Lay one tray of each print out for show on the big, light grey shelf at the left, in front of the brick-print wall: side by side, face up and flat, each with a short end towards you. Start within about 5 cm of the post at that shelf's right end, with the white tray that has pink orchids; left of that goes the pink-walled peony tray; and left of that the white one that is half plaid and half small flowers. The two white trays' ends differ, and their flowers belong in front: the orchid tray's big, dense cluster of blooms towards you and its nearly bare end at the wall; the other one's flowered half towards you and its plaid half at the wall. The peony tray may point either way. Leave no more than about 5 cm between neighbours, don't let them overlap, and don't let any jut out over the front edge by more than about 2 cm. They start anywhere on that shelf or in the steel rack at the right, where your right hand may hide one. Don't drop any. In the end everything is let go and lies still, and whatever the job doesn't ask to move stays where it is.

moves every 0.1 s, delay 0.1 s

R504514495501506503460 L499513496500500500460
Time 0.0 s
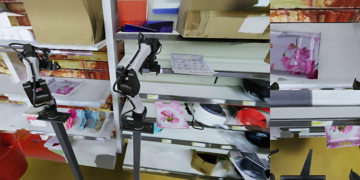C530 R525590453506588547598503482092 L349589481512550586599500487092

R509527491501511506460 L498526492501500500460
R508523492502510506472 L499523493501501500472
R507524493504511507489 L504521496501504501490
R508528494505513508495 L505522499499505502495
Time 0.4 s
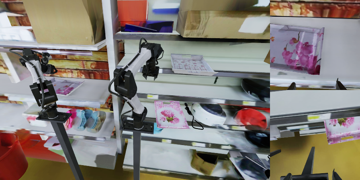C530 R527598449507589545596507472045 L347597479509552585600499490046

R507530492504513509500 L504524500498504502500
R507531494505513510500 L502522502497503503500
R508533495506514510500 L501523503495503504500
R508532495506513510500 L499522503494502504500
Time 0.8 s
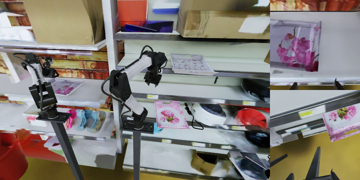C530 R530610446507589545590514458043 L349605479512555582599499486043

R509533497506513510500 L498521505492500505500
R510534499506513510500 L498521507491499506500
R510535499506513510500 L497523508490497505500
R512535499506514510500 L495525509488495505500
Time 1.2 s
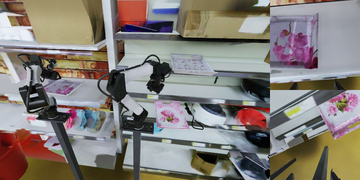C530 R534622443506588547580524445043 L350610480514562578598504480043

R514535499507514511500 L495524509488494506500
R514534499507514511500 L495523510489493507500
R513536500507513512500 L496523510490492509500
R514536500507514512500 L497522510490491510500
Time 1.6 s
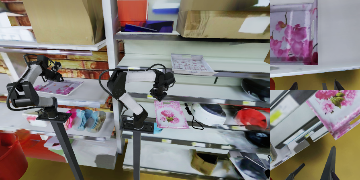C530 R540635442507587549568532434043 L351617483510571570597508478043

R513535499507513512500 L496521510491491510500
R513534498508514512500 L496520511492489511500
R513535498508514511500 L497520512492489513500
R512533498508514510500 L498519511493490513500
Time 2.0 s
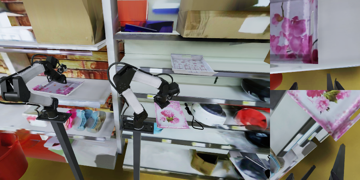C530 R545648441505585552553542426043 L354623486502579561596515477043

R510534497508514511500 L498518511494489515500
R511535496509515511500 L500517512495489516500
R510532497509515511500 L500515512497490516500
R509532496510515511500 L501512514498490517500
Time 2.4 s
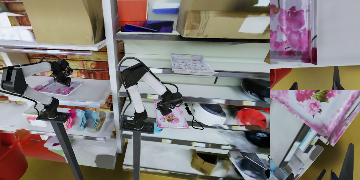C530 R550661439506583555537550422043 L357631489488585551594527478043

R509533496510516510500 L503509516500490518500
R507530496509514510500 L504505517501491516500
R505530496510514510500 L505499520503491517500
R508532496511515509500 L508498523503491518500
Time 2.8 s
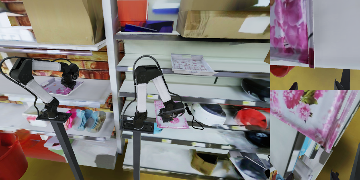C530 R554673437508580559520557420043 L360639491470585542588542477043

R505526497510513508500 L507497521503492516500
R501524499509512509500 L505498521504493515500
R504521501509511506500 L504496521505494513500
R503521501509510506500 L505498521504495512500
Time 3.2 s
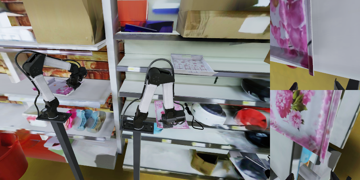C530 R557683435512577563506563422043 L363642495453580537580556478043

R500518501508509506500 L505498518504496511500
R500510501507507505500 L504495515505497507500
R500507504506505504500 L501495513506498505500
R502506506505503502500 L499496512506498503500
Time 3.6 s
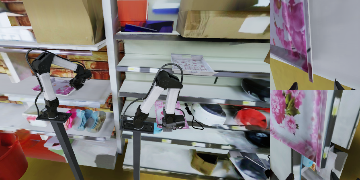C530 R558690435513575565497566425043 L364644498445576534574564479043

R502506506504503501500 L498498512505499503500
R502506507504502501500 L498499512504499503500
R502506507504502501500 L497500511503499503500
R500506508504501502500 L496500511503499503500
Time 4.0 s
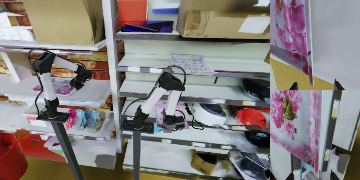C530 R559692435516574566494567426043 L364645500443575535573565480043

R500505509504501502500 L495500511503499503500
R501502508503500501500 L496499509503499503500
R502500506503500500500 L496498507502500503500
R503499505503500499500 L497497507502500503500
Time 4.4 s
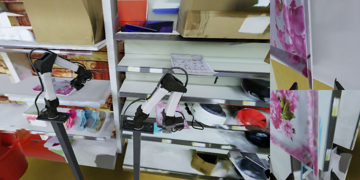C530 R558694436515574566491567427043 L363646501443574535573566480043

R503499504503500499500 L497497507503500503500
R501499504 L497496506503499502500
R501498504503499500500 L497497506503499502500
R501498504503499500500 L497497506502499502500
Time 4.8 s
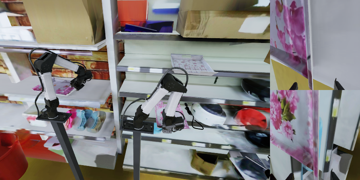C530 R559694437516574566491567427043 L363646501443574535573566480043

R501498504503499500500 L497497505502499502500
R501498504503499499500 L497497506502499502500
R501498504503499499500 L497497506502499502500
R501498504503499500500 L497497506502499502500
R501498504 L497497506502499502500
R501498504503499500500 L497497506502499502500
R501498504503499499500 L498496505503500502500
R501498504503499499500 L500495505
R501498504503499500500 L501496504
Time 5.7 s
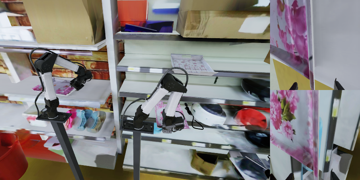C530 R559694437516574566491567427043 L362646502441573535571567481043

R501498504 L501497503
R501498504 L502497503
R501498504503499499500 L502498503
R501498504503499499500 L502498503
R501498504 L502498503
R501498504503499500500 L502498503
R501498504503499500500 L502498503
R501498504503499499500 L501498502
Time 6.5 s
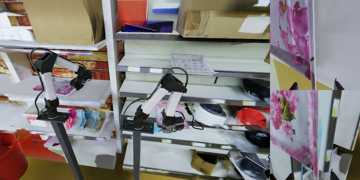C530 R559694437516574566491567427043 L362646502441572536571568481043

R501498504503499499500 L501498502
R501498504503499500500 L501498501
R501498504503499500500
R501498504503499499500
R501498504503499499500
R507510509503499500500 L492510505
R512521514503499500500 L484520509
R511519513 L482520503497501502500
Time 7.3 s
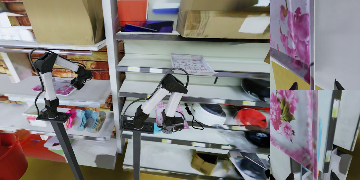C530 R560697437516573566492568427043 L363646506443572540573567485043

R508516516 L477524495492502504500
R508514517 L480524497493502503500
R507515519 L479525497494501503500
R504511513 L484521493493502503500
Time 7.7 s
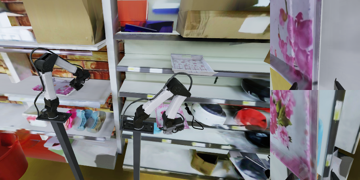C530 R562703442515572567493569428043 L357651509443571540573567487043

R505510510 L486519492493502503500
R506509509 L487517493494502502500
R506509510 L487518493494501502500
R505508509 L488517491494501502500
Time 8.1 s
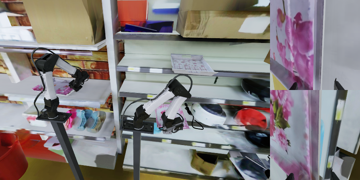C530 R562706445515572568492569428043 L354654511442571540572568485043

R505506506 L492515490494501501500
R505506506 L492515490494501501500
R505506507 L491515492495500501500
R505507509 L490517492495500501500
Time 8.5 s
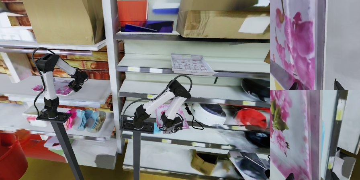C530 R563707447515572568491569428043 L352655512442571540572568484043

R505506507 L491515490495500500500
R505504504 L494513489494501500500
R504502502 L496511489495501500500
R504501502500500498460 L497511489495501500460
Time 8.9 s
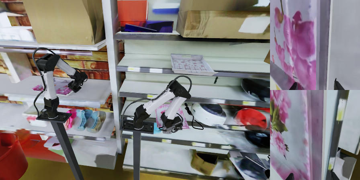C530 R563709449514572568491569428043 L350657512441571539571568484043

R504501502500500498460 L497511489495500500460
R503502502500500499482 L497511489495500500482
R503499504 L496507490497500501500
R503499504 L495506490497500502500
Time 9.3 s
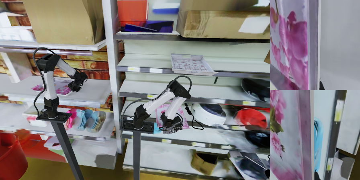C530 R563709448515574566491568427003 L351658512442572539572567483003

R503499504 L495506490497500502500
R503499504 L495506490497500502498
R503499504 L495506490497500502498
R503499504 L495506490497500502498
R503498504 L495506490497500502498
R503498504 L495506491497500502498
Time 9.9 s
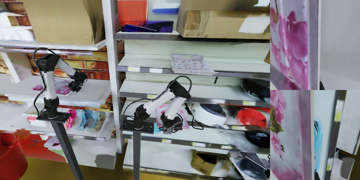C530 R563710448515574566491567427003 L351658512443572539573567483003

R503498504 L495506491497500502498
R503498504 L495506491497500502498
R502497504 L496506491497500502498
R502497503 L496506491497500502498
R502497503 L495506491497500502498
R502497503 L496506491497500502498
R502497503 L496506491497500502498
R502497503 L496506491497500502498
R502497503 L496506491497500502498
R502498503 L495506491497500502498
R502498503 L496506491497500502498
R502498503 L496506491497500502498
R502498503 L496506491497500502498
R502498503 L496506491497500502498
R501498503 L496506491497500502498
R500498502 L496506491497500502498
R500498502 L496506491497500502498
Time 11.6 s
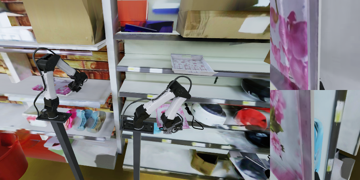C530 R564710448516573566491568427003 L351658512442572539572567483003

R500498502 L495506491497500502498
R500498502 L496506491497500502498
R500498502 L496506491497500502498
R501488504505498498498 L491489494501499506498
R502478506508496497498 L487472498505498511498
R502462495512496497498 L491455493508498513498
R501446484515495496498 L496440489510498515498
R503445473515496493498 L503438489513501514498
R508450471515496488498 L510439495517504511498
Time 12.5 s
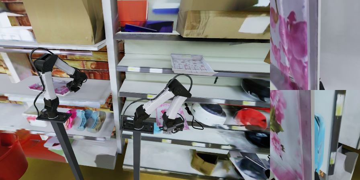C530 R562704444512572569485570430003 L350653504439572533568569476003

R505459476513495487498 L510442500520505508498
R502465474511495488498 L509447496518508508498
R505468472509496487498 L508453491516510508498
R510470472509497485498 L506460488514511508498
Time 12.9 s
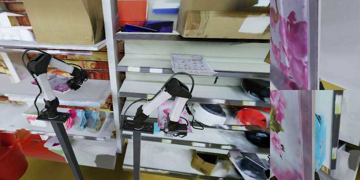C530 R560696432513568572481573434003 L357644499443570543566570473003

R513472469507498484498 L504466486513512508498
R511473467507498485498 L504468485511514508498
R509475471506498486498 L502470487511513508498
R508477469504498486498 L503471489510515507498
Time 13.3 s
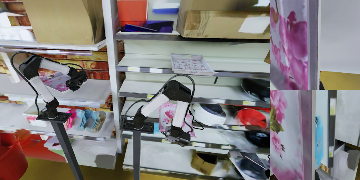C530 R561693419516567573481574436003 L361640492451570552561570464003

R507478466502499487498 L503473489510516506498
R505480469502499488498 L501475491509514506498
R505481466501499489498 L501477491509515505498
R503481465500499491498 L501478491508516505498
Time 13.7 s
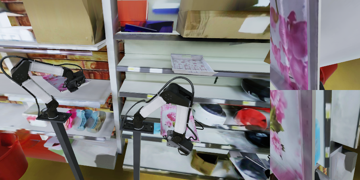C530 R561690408519567572483575436003 L364637486462570561554570453003

R501483468501499491498 L501479493508514505498
R500484467500499492498 L502479495508515505498
R498483466501499493498 L502480495508515505498
R496485471502499494498 L500481496508514505498
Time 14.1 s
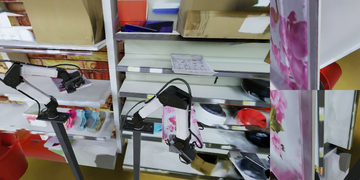C530 R562687395521569570484573433003 L366636481474571565545569443003

R495485470502500495498 L501481498508515504498
R493485470502499496498 L502481499508516504498
R492486474503499497498 L502481500508514504498
R493484472503499496498 L504482502508516504498
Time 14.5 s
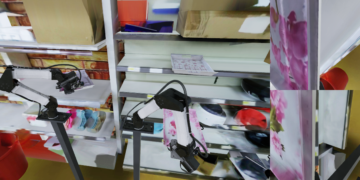C530 R562684382523570567485571431003 L368635478487572568534568435003

R492481472504500497498 L505483503507517505498
R492483478505500497498 L505483505508514504498
R493477480507500496498 L509482509508517503498
R491470482510499496498 L512483512508519502498
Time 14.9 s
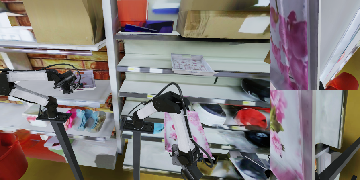C530 R560679371523571567485570431003 L370634477497573568520567429003

R493475491509499496498 L508483511508515501498
R494472496510500494498 L508487515507517502498
R492464504515500495498 L510492519507519500498
R488456515518499494498 L512498525507522498498
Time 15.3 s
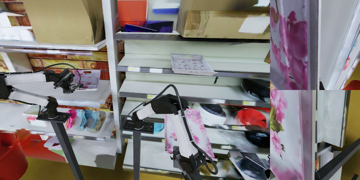C530 R558672366523566571485575435003 L373635480509572569507568427003

R490457520517499492498 L515503526506524498498
R492464520514499492498 L516502521505523498498
R493465527510498492498 L517510515503521498498
R492466535507496493498 L518516512502518496498
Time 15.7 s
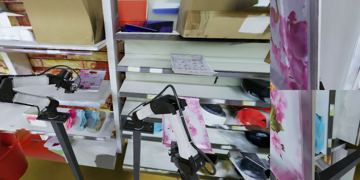C530 R555663370521555581488584446003 L373641488519571567497569428003

R489464541506495495498 L517518511502515495498
R491468540505494496498 L515517506501511495498
R492473537505494497498 L514511503501508495498
R493477533506495498498 L513505504502506494498
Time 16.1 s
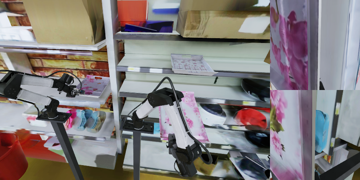C530 R553657378519554582494584446003 L374652490524575562488565425003

R494480525506497498498 L512500504502505494498
R494482524505498498498 L510502501501504495498
R493482523505498499498 L509504500500504495498
R494482524505498499498 L509505499500504496498
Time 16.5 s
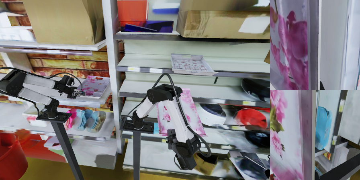C530 R552655384515554583497584446003 L375655491526574562489566426003

R495484520505498499498 L508505498499504497498
R494485520505498499498 L506506497499504498498
R494485520505499499498 L506507496499504498498
R494485520504499499498 L505509495498504499498
